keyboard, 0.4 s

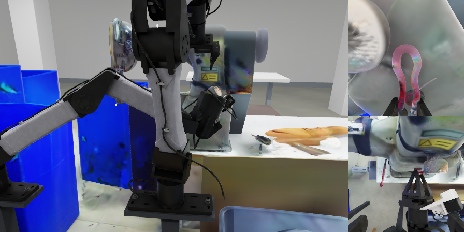R 66 74 786, 6 88 47, 99 -2 -10, 92. L 110 257 842, 13 10 99, 67 73 -16, 21. Camera 391, 0 29 96, 100 0 0

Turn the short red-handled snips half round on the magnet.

L> a3 r1 w7 q1 x11
